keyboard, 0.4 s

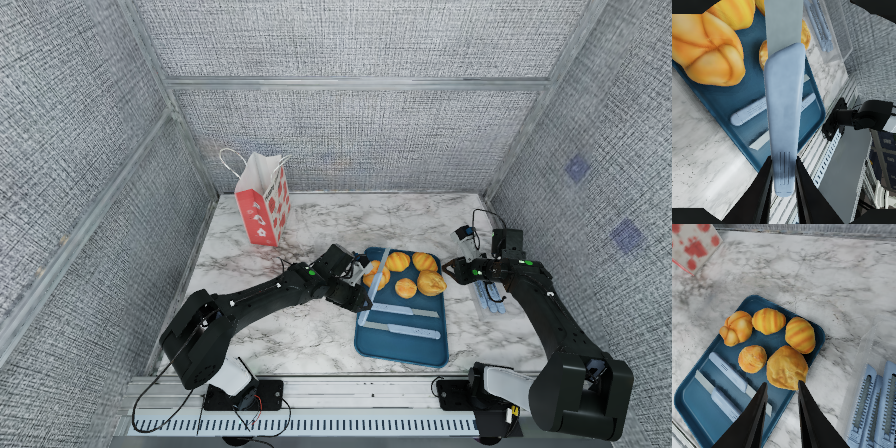R 328 726 436, -40 75 53, 90 20 39, 31. L 78 754 334, 69 72 -1, 61 -59 -53, 23. Camera 876, 0 77 63, 100 0 0

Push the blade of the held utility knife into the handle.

R> a93 r12 w7 i16 q20 j14 x1 L> a29 r18 w24 k15 q9 l22 x23
